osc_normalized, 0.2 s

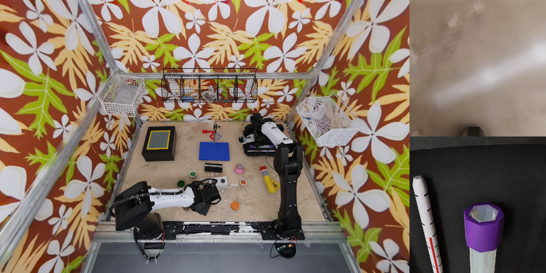R 489 -271 57, 18 -17 -97, 98 -2 18, 35. L 106 90 14, 9 -5 -99, -45 -89 0, 14. Camera -125 60 896, 63 1 -78, 0 -100 -1

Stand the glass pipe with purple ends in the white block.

[0.012, -0.010, -0.060, 0.000, 0.000, 0.000, 0.24, 0.000, 0.000, 0.000, 0.001, 0.000, 0.006, 0.79]
